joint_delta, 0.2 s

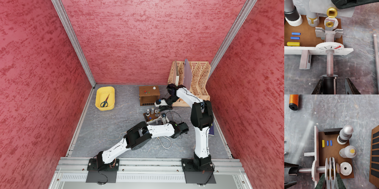R joints 17 126 104 -70 -38 -92, 371 -88 99, -19 58 -79, 95 32 0, 15. L joints -70 140 111 -52 -45 -91, 280 -120 35, 70 14 -70, 35 -92 16, 35. Camera -119 63 891, 63 -1 -77, 0 -100 1

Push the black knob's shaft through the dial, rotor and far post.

R500500500500500500496 L497501497488494504490
